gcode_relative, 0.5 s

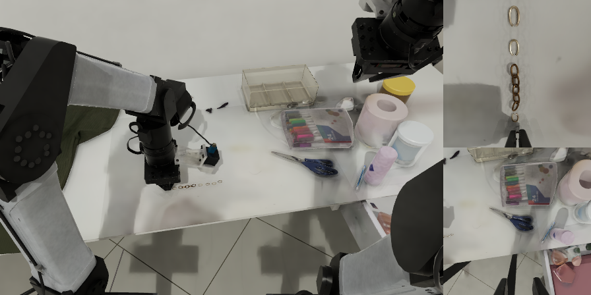R 273 -239 294, 43 2 -90, 2 -100 -2, 23. L 260 106 18, -1 1 -100, -99 -17 1, 5. Camera -130 -22 560, 68 1 -73, 1 -100 -1

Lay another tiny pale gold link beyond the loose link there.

T1 G91 G1 X0.0 Y0.0 Z0.0 A0.0 B0.0 C0.0 S24.3
T2 G91 G1 X0.5 Y-0.3 Z0.5 A0.0 B0.0 C0.0 S4.2
